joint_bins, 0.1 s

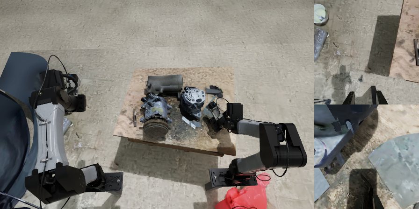R joints -2 86 25 3 -20 -28, 295 -261 14, 51 33 -80, 53 -85 -1, 13. L joints 15 72 78 -70 7 14, 279 363 249, 45 0 -89, -1 -100 0, 26. Camera -122 48 901, 51 -2 -86, -4 -100 0

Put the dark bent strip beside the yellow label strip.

128 128 128 128 128 128 13 128 128 128 128 128 128 72
